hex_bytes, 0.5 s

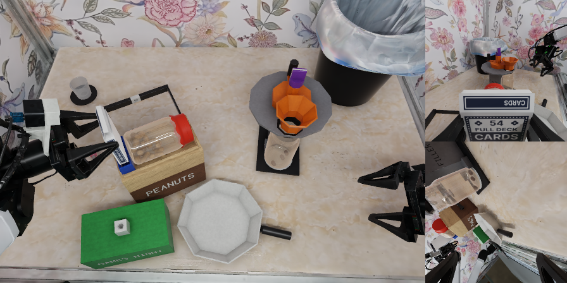R 306 589 206, -73 62 29, 35 70 -62, 92. L -198 444 283, 91 0 41, 41 -1 -91, 64. Camera 710, -2 86 51, 100 2 0

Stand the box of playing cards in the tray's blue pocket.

800800800800800800052731808802800800800671
